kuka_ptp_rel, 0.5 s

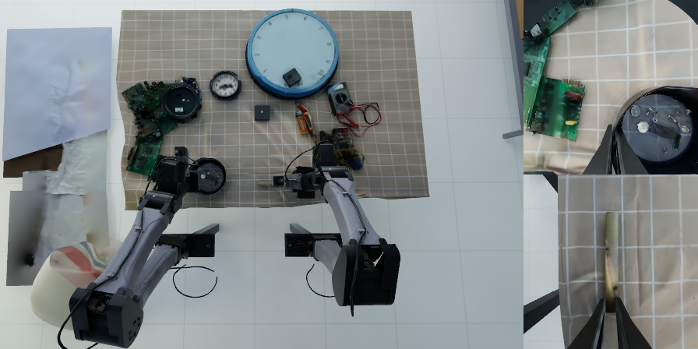R joints 1 85 42 -46 -25 -89, 215 -150 25, -1 43 -90, 100 0 -1, 16. L joints -10 68 31 -29 -6 -8, 249 212 36, 41 5 -91, 0 -100 -6, 6. Camera 161 -44 823, 11 0 -99, 0 -100 0

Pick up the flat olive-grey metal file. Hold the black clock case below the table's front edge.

R: GRIP(0.0)
L: PTP_REL {A1 -0.17, A2 0.09, A3 0.36, A4 -0.57, A5 -0.40, A6 -0.23}
L: GRIP(0.0)
